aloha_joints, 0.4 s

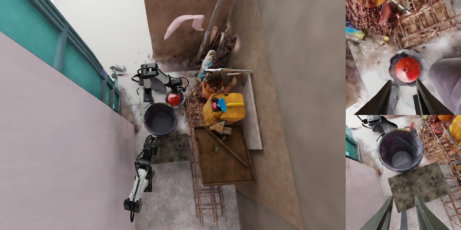R joints 75 64 52 -44 0 0, 74 -117 487, 14 54 -83, 97 -25 0, 44. L joints 3 95 32 -4 6 19, 298 400 290, 38 -8 -92, -28 -96 -4, 49. Camera 225 -166 1711, 1 23 -97, 100 -3 0
[0.055, 1.663, 0.550, -0.071, 0.100, 0.332, 0.52, 1.309, 1.118, 0.902, -0.762, -0.003, -0.001, 0.47]

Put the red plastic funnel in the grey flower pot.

[0.069, 1.511, 0.589, -0.325, 0.117, 0.348, 0.53, 1.309, 1.118, 0.902, -0.762, -0.003, -0.001, 0.47]
